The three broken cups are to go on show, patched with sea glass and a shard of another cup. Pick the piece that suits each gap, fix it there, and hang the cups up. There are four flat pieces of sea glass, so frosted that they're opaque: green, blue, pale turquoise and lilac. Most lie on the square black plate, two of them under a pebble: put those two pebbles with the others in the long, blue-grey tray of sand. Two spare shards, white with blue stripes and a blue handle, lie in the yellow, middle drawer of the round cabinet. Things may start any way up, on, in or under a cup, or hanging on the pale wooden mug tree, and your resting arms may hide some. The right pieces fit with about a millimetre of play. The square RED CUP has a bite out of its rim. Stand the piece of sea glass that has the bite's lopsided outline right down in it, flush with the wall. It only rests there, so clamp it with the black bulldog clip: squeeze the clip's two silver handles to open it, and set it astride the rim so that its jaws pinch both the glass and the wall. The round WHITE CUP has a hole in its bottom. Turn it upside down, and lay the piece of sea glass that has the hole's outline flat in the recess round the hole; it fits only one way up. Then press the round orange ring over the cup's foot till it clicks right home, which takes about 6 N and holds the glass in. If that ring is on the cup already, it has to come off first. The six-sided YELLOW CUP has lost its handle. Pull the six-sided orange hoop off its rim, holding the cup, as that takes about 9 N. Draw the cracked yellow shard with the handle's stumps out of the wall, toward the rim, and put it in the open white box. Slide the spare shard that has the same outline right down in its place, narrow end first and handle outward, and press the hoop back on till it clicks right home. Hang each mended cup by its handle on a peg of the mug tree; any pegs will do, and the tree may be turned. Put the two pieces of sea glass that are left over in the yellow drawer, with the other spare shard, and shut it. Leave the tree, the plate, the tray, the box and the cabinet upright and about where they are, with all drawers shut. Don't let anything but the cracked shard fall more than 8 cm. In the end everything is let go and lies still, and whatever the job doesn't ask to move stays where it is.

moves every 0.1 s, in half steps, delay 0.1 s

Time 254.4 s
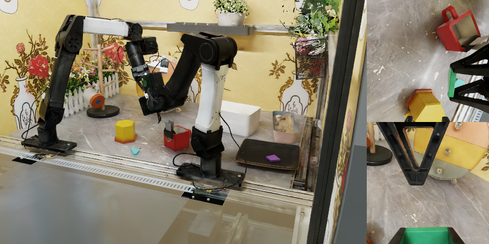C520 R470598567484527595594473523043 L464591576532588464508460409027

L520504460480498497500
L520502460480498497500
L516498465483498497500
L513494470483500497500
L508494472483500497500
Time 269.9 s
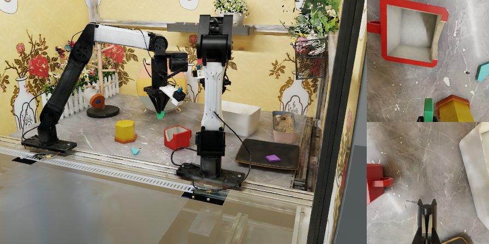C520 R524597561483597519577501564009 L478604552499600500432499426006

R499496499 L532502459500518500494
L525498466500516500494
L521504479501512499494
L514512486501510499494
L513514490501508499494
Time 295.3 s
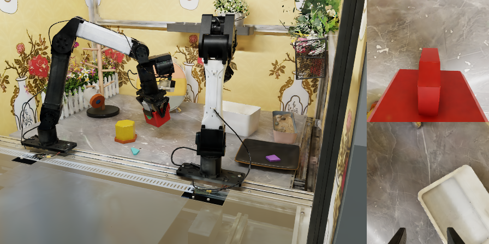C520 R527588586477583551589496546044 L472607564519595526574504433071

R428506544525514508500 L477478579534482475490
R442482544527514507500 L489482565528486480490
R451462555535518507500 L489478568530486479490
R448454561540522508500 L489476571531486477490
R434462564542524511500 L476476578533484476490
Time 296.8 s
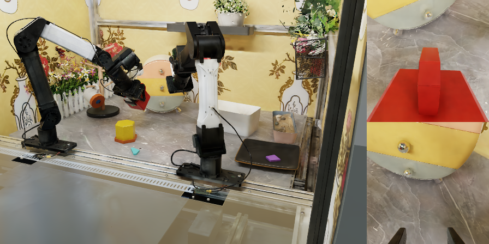C520 R488598607483558580596494526044 L450601593533570564589501454071

R451470558535522516500 L486458571534486475490
R438474568538524516500 L472458579535484473490
R445466555534518514500 L482458566531486477490
R458454565534516514500 L485450569535486476490
R469446576533516516500 L480446576540486472490
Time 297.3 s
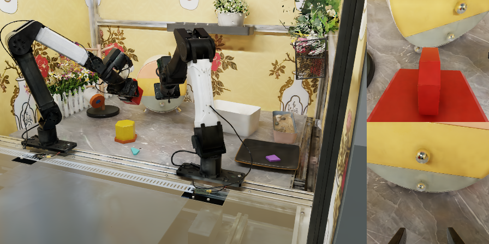C520 R478604613488549586598494518044 L444599601534559573591497460071

R472450579533516516500 L470448578538484473490
R480460554524512513500 L466444579538484470490
R486464528518508510500 L476438575538488470490
R489456517516504510500 L477438571538490470490
R489452517517504508500 L484442561535492473490
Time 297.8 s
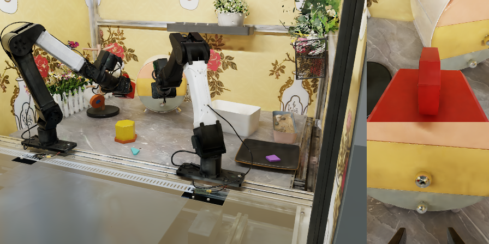C520 R476604621492543590599495512044 L433597614530544584595493470071

R489456517516504510500 L500448542530498479490
R489456517514504508500 L501456535523500483490
R490462513513502507500 L499466533520500486490
R493476507508502506500 L490474533517498489490
R499492501 L492478528516498490490
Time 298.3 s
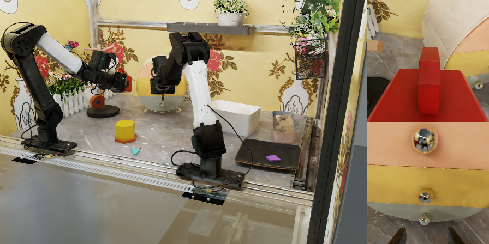C520 R475598624491537593599498510044 L430593619531535588595489472071

L494478525514500492490
L497478525514500492490
L494478525514500492490
L494480525514500492490
L499480521513500493490
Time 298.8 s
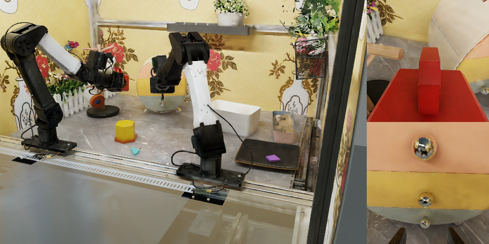C520 R475598624492536593600499509044 L427593621530534589595488472071

L504480518513502493490
L510478516513502493490
L507478516513500493490
L507480516513500493490
L507480516511500494490
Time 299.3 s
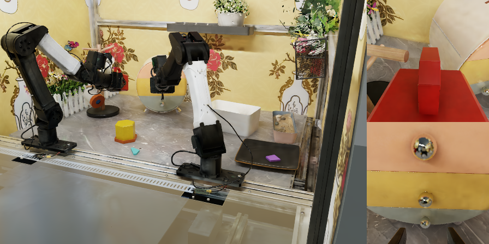C520 R475598624492536593600499509044 L427593622531533589595487472071

L506480514511500494490
L504478510511500494490
L504476507511500494490
L504484504507500496490
L501492501
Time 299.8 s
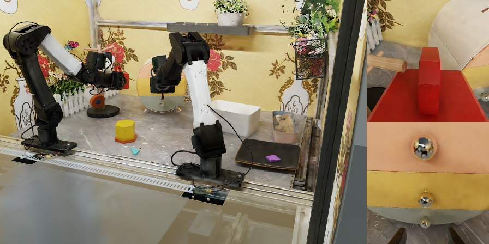C520 R475598624492536593600499509044 L428590623532528591595487471071

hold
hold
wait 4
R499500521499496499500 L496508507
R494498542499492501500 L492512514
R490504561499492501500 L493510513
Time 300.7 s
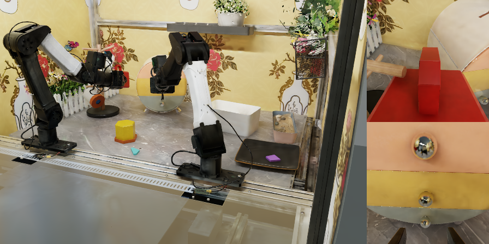C520 R474597625490536593599499511044 L427591624531528591595487472071

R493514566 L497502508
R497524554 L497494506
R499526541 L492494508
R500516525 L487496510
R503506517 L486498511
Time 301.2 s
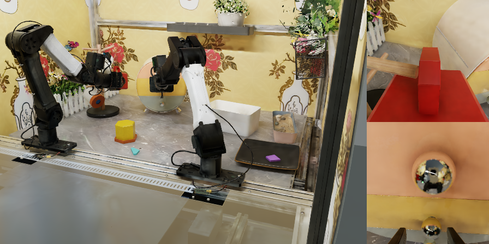C520 R472600634488537592599500512044 L424592626530529591595487473071

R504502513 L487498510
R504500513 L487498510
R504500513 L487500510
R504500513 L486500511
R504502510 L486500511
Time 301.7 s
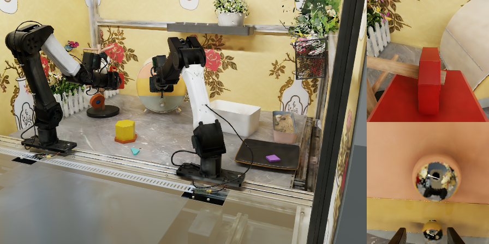C520 R473599635488536592599500513044 L420593629529529591596487474071

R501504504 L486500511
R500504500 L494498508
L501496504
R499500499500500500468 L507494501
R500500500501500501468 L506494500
